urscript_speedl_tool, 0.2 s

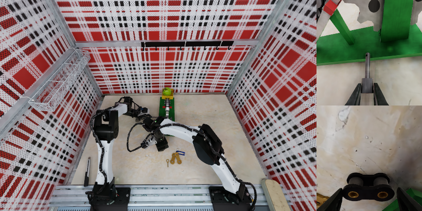R 0 775 319, 2 100 0, -39 1 92, 81. L -79 758 524, 87 48 7, -6 25 -97, 18. Camera 806, -1 77 64, 100 1 0

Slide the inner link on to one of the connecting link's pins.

speedl(in_tool([0.002, -0.002, 0.030, 0.00, 0.00, 0.00]), a=5) # right
rq_move(38) # right
speedl(in_tool([0.000, 0.000, 0.000, 0.00, 0.00, 0.00]), a=5) # left
rq_move(248) # left
